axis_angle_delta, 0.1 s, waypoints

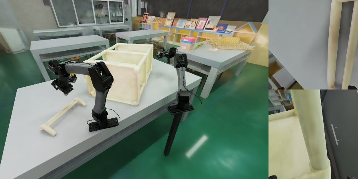R 601 -332 308, 62 75 22, -1 -27 96, 74. L 199 558 204, 34 43 -84, -48 -69 -54, 70. Camera -562 248 664, 79 -22 -56, -27 -96 0

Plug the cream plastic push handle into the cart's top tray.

right position: 0.5 0.2 -0.2; rotation: -0.51 -0.84 0.17 3.6; gripper: 7.4
left position: -2.9 -1.0 -4.0; rotation: -0.52 0.84 0.16 7.2; gripper: 7.0
